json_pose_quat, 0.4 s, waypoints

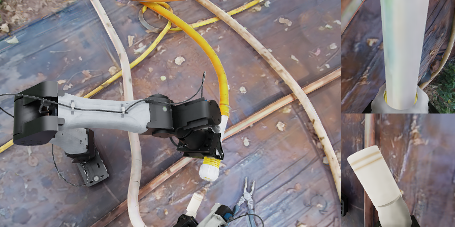R 173 -113 118, 10 49 -87, 24 -86 -45, 25. L 314 3 135, 35 -55 -76, 62 -46 63, 47. Camera 150 -75 1003, 13 25 -96, 89 -45 0
{"right": {"position": [0.173, -0.113, 0.118], "rotation": [0.244, -0.961, -0.103, -0.077], "gripper": 0.025}, "left": {"position": [0.314, 0.003, 0.135], "rotation": [0.346, 0.854, 0.386, 0.050], "gripper": 0.047}}

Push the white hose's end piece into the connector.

{"right": {"position": [0.182, -0.103, 0.141], "rotation": [0.285, -0.950, -0.088, -0.096], "gripper": 0.000}, "left": {"position": [0.311, 0.005, 0.131], "rotation": [0.338, 0.856, 0.389, 0.049], "gripper": 0.000}}
